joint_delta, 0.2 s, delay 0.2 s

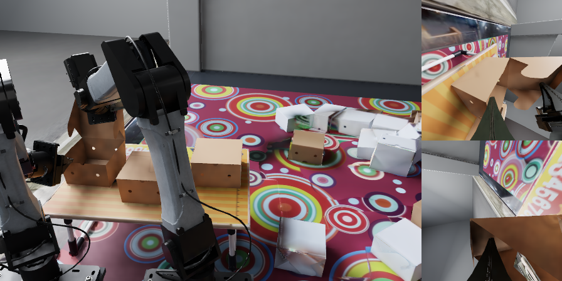R joints 41 107 74 1 27 101, 443 145 172, 87 16 -47, -44 -17 -88, 0. L joints 33 82 19 26 43 -64, 318 217 72, 86 -25 -44, 42 -11 90, 0. Camera -430 -195 579, 86 5 -50, 6 -100 0

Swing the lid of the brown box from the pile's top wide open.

R478568573485521518500 L501508500493490508500
